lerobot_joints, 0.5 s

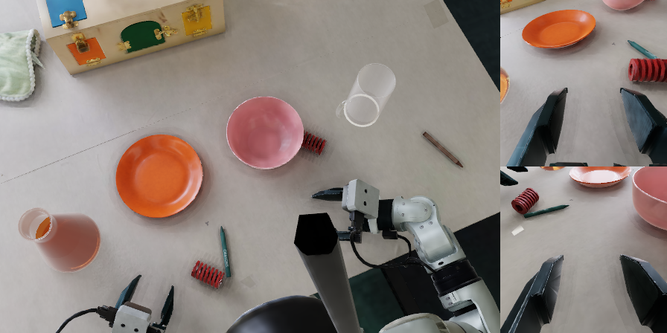R joints 4 -43 -3 -10 25 11 61, 227 -137 41, 39 84 -39, 88 -46 -11, 53. L joints 31 31 10 -34 -16 9 -36, 198 156 36, 76 -54 -36, -60 -79 -8, 52. Camera 82 30 925, 28 -10 -96, -32 -95 0
{"right_j1.pos": 3.7, "right_j2.pos": -42.8, "right_j3.pos": -3.3, "right_j4.pos": -10.0, "right_j5.pos": 24.6, "right_j6.pos": 10.5, "right_j7.pos": 61.0, "right_grip.pos": 64, "left_j1.pos": 31.5, "left_j2.pos": 30.7, "left_j3.pos": 10.5, "left_j4.pos": -33.7, "left_j5.pos": -15.8, "left_j6.pos": 8.7, "left_j7.pos": -35.5, "left_grip.pos": 63}

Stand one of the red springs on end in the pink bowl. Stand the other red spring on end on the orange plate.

{"right_j1.pos": 1.3, "right_j2.pos": -47.5, "right_j3.pos": -8.5, "right_j4.pos": -8.7, "right_j5.pos": 25.7, "right_j6.pos": 16.7, "right_j7.pos": 58.4, "right_grip.pos": 64, "left_j1.pos": -0.2, "left_j2.pos": 56.4, "left_j3.pos": 0.8, "left_j4.pos": -20.3, "left_j5.pos": -21.0, "left_j6.pos": 12.2, "left_j7.pos": -66.3, "left_grip.pos": 63}
